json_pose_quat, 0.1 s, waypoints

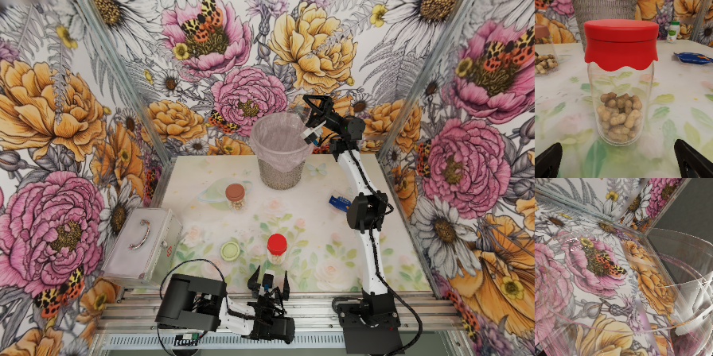R 560 -88 464, 24 88 42, -49 -26 83, 80. L 125 22 70, 96 -22 -16, -22 -98 1, 95. Camera -109 30 909, 62 1 -78, -1 -100 -1
{"right": {"position": [0.560, -0.088, 0.464], "rotation": [0.284, -0.041, 0.539, 0.792], "gripper": 0.080}, "left": {"position": [0.125, 0.022, 0.070], "rotation": [0.076, 0.757, -0.078, 0.644], "gripper": 0.095}}

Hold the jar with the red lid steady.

{"right": {"position": [0.560, -0.090, 0.458], "rotation": [-0.029, 0.162, 0.521, 0.838], "gripper": 0.065}, "left": {"position": [0.138, 0.016, 0.070], "rotation": [0.068, 0.751, -0.081, 0.651]}}
